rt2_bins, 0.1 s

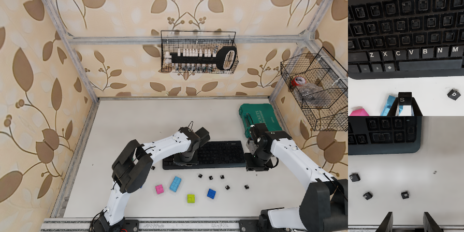R 220 -284 103, -1 1 -100, -1 -100 -1, 36. L 267 15 66, 8 7 -99, -5 -100 -7, 14. Camera -123 52 905, 63 1 -78, 0 -100 -1

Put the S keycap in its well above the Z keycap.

0 128 128 128 128 128 128 157 133 131 126 129 126 130 255
